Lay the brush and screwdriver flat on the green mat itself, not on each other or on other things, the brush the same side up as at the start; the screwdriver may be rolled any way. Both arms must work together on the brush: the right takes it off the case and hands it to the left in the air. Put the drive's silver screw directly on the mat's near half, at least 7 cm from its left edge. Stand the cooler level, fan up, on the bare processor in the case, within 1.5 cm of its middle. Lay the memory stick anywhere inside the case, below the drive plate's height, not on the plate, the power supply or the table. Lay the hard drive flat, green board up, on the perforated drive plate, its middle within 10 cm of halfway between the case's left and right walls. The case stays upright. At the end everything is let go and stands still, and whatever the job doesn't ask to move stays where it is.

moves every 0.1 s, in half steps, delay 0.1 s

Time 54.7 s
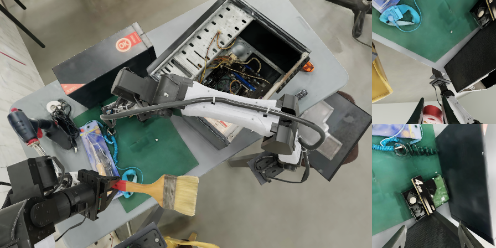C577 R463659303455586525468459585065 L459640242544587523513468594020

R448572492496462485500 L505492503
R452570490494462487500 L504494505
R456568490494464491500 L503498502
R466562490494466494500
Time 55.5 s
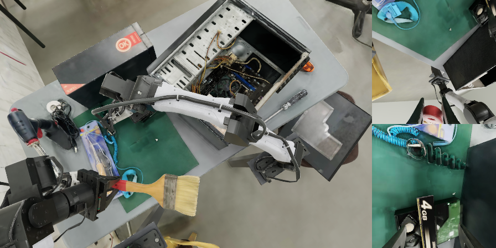C577 R454680303461591510441466573065 L460639242545586523513468594020

R491528492496488499500
R493530493496490499500
R494532494496492499500
R498538492495492497500
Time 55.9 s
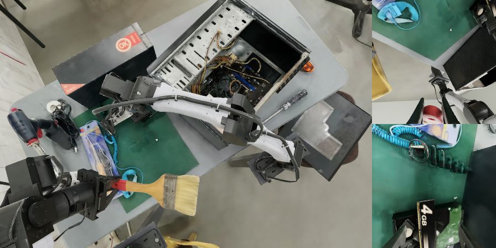C577 R452680303458590509439465571065 L460639242545586523513468594020

R502546489493492493500
R505544489494494491500
R504538491494494494500
R503526492496496495500
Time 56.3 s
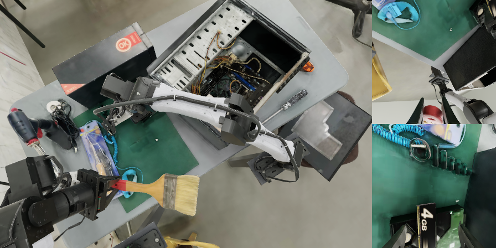C577 R452684303460591508437466570065 L460639242545586523513468594020

R503520492495496497500
R503520492495496497500
R504520491495496497500
R503520492495498497500
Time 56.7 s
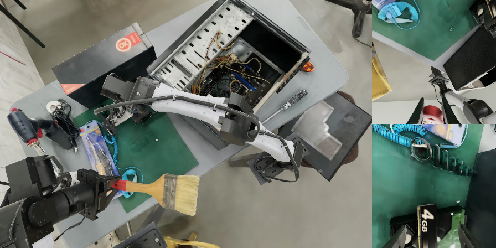C577 R452684302459591507436466569065 L460639242545586523513468594020

R504518493
R502514497
R501506498
hold
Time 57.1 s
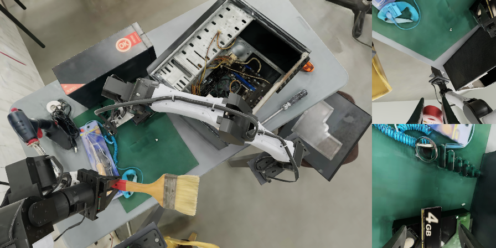C577 R452687302461592505435469570065 L460639242545586523513468594020

hold
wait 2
R499508502502502501500
R499518502502504501500
R502528501502506501500
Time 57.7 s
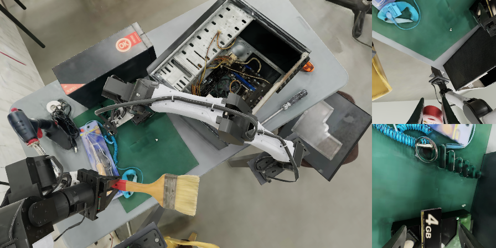C577 R452688302460592505436468570065 L460639242545586523513468594020

R503526502503506499500
R501518503503508499500
R499514504504506501500
R499516504504506501500
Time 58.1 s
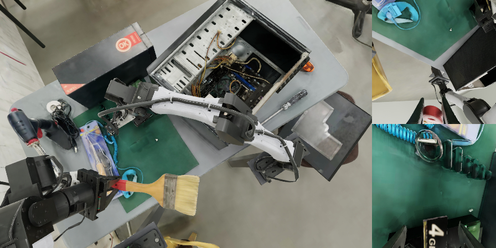C577 R451692302459591505437467570065 L460639242545586523513468594020

R503516502504506498500
R506512502503504495500
R506510502503504495500
R506510502503504495500
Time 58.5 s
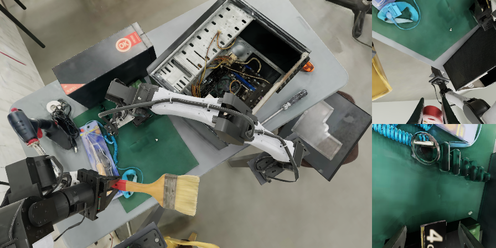C577 R450693302458590505437467571065 L460639242545586523513468594020

R506510502503504495500
R506510502503504495460
R506510502503504495460
R504508501503504495460
R503506499502502497469
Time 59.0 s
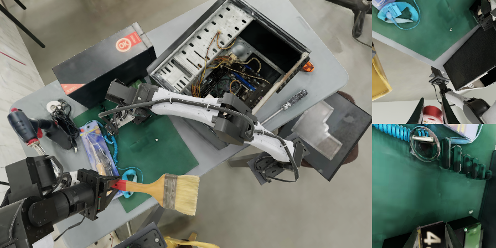C577 R451694302458591506438467571031 L460639242545586523513468594020

R503504502501502498470
R502504504501502498470
R503506502
R501504503
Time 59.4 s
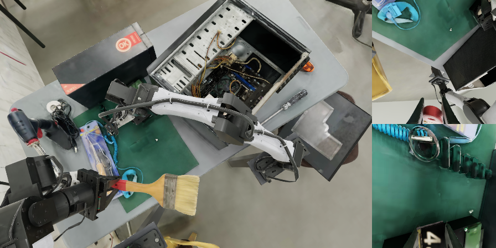C577 R451694302459591507439467572031 L460639242545586523513468594020

R501504503
hold
hold
hold
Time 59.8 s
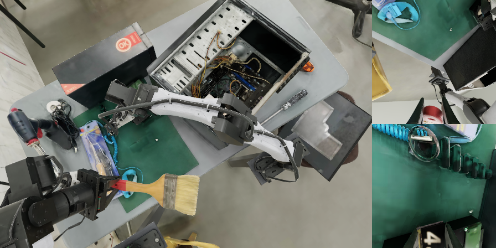C577 R450694302459591507439466571031 L460639242545586523513468594020

R497496501
R497488501
R498476499
R501464498
R501448498
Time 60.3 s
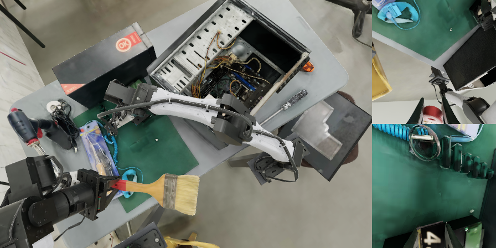C577 R451693302461592507438468572031 L460639242545586523513468594020

R501432498
R493436503503500509490
R490440508504500512490
R489442509504500512490
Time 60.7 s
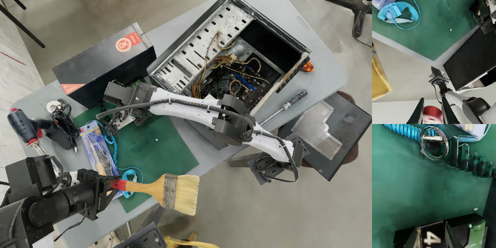C577 R453692301464593505436471571030 L460639242545586523513468594020

R490442508505500511490
R489442509504500512490
R489444509504500512490
R490448508504500512490
